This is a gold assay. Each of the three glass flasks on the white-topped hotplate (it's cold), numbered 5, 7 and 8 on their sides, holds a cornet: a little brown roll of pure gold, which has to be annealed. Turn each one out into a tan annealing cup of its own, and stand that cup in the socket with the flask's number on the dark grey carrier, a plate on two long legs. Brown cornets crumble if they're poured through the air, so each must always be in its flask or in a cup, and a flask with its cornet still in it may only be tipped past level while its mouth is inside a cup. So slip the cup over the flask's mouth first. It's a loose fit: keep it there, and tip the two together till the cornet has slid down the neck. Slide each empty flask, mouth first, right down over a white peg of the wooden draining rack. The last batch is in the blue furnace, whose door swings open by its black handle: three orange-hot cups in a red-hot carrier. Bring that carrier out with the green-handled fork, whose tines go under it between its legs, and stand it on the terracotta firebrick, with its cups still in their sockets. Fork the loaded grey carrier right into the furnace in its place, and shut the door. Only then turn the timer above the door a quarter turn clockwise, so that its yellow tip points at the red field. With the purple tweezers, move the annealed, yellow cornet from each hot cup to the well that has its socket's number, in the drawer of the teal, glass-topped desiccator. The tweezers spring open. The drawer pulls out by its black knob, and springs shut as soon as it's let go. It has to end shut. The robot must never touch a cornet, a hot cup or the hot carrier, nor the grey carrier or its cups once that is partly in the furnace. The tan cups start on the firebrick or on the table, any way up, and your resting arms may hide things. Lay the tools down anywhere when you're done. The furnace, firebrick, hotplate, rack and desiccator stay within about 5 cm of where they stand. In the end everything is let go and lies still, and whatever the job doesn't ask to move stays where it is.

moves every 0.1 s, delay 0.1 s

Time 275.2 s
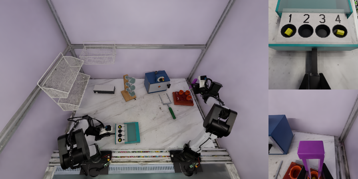C551 R626671409477535591597500524022 L458712315569572509511502401014

R497499500504495499500
R497499498503496500500
R496501497501496501500
R496503497500496501500
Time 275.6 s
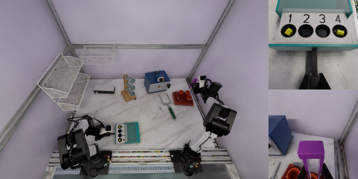C551 R626671411476533591597497526022 L458712315569572509511502401014

R497503497499496501500
R497503497499497501500
R497503497
R497502497
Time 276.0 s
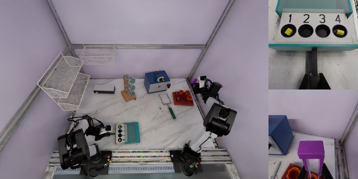C551 R626672410475532591596497527022 L458712315569572509511502401014

R498503498
R499503498
R499503498
R500502499
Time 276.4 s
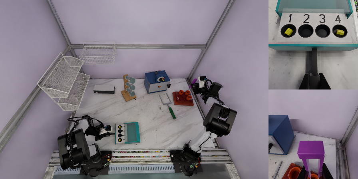C551 R625672410473532591596498529022 L458712315569572509511502401014

R500502499
hold
hold
hold
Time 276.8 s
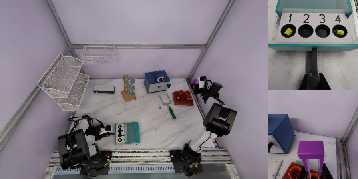C551 R625672410473533590596499529022 L458712315569572509511502401014

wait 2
R500500500500499500500
R500502499500498500500
R500503499500497500500
R499506499499496500500
R498508500499495500500
R498512501499496500500
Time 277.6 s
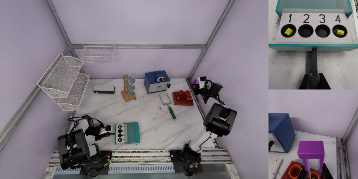C551 R625673409472534590595498530022 L458712315569572509511502401014

R499513502500497500500
R499513502
R499513502
R499509502
